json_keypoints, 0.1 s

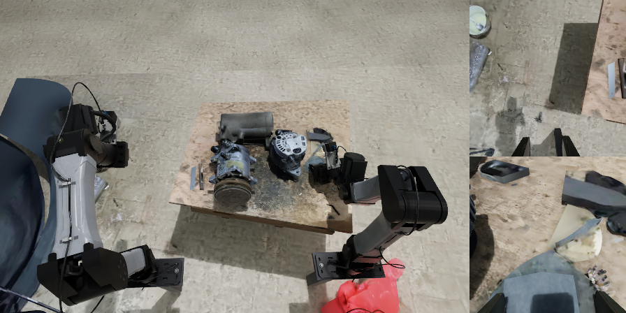R 357 -291 26, 77 22 -59, 26 -97 -2, 73. L 279 364 248, 45 0 -89, -1 -100 0, 26. Camera -122 48 901, 51 -2 -86, -4 -100 0
{"right": {"points": [263.7, -317.5, 97.0, 344.6, -246.3, 26.7, 368.7, -336.2, 25.0]}, "left": {"points": [225.3, 363.8, 355.8, 278.8, 340.5, 248.5, 279.1, 386.5, 248.5]}}

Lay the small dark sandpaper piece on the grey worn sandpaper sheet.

{"right": {"points": [305.6, -332.1, 128.2, 382.7, -260.2, 54.7, 413.5, -347.1, 59.9]}, "left": {"points": [225.3, 363.6, 356.0, 278.9, 340.3, 248.7, 279.2, 386.4, 248.7]}}
